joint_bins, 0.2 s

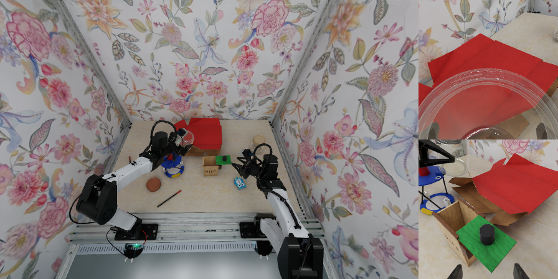R joints -2 53 29 -4 -46 -20, 284 -198 188, 65 69 -33, 73 -69 -1, 45. L joints -24 89 57 10 15 19, 417 73 206, 71 -60 -36, -69 -69 -21, 86. Camera -121 -50 881, 63 -1 -78, -2 -100 0

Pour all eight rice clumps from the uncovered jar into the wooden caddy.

128 128 128 128 128 128 123 145 142 131 148 123 106 201
